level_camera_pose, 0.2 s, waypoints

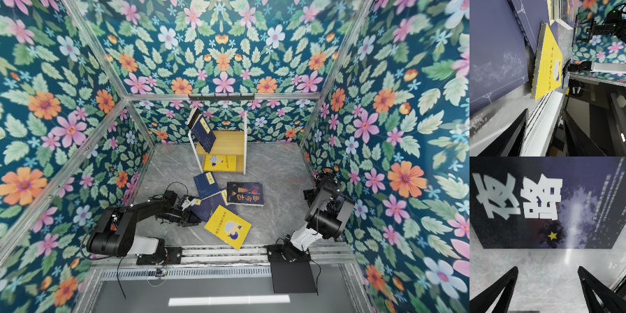R 414 845 339, 2 100 -2, 4 -2 -100, 89. L -190 825 249, 89 43 -14, 43 -90 -6, 51. Camera 891, 0 77 64, 100 0 0
R603711335502600498504498400089 L452706312589543486543410494051

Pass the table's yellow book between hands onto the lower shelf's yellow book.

R602711335499600499505499400090
